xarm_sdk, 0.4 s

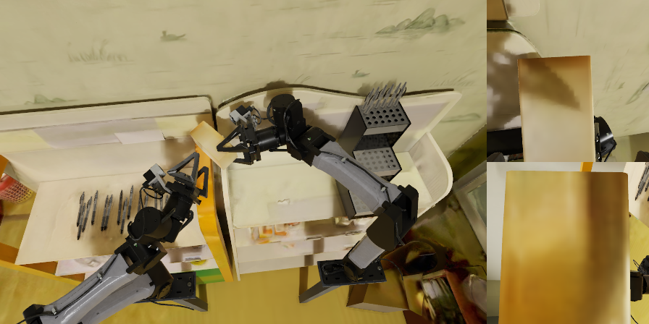R 254 73 386, -17 98 -14, 15 -11 -98, 61. L 223 137 384, 86 -46 19, -17 9 98, 92. Camera -139 44 976, 52 -3 -85, -8 -100 -2
right.set_servo_cartesian([254.2, 72.9, 385.9, -98.0, -7.2, 10.9])
right.set_gripper_position(560)
left.set_servo_cartesian([223.1, 136.5, 384.2, 78.8, -0.1, 61.8])
left.set_gripper_position(850)

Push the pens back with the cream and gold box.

right.set_servo_cartesian([253.3, 72.9, 390.0, -97.7, -8.2, 10.9])
right.set_gripper_position(183)
left.set_servo_cartesian([254.9, 115.6, 383.3, 79.5, 1.3, 60.1])
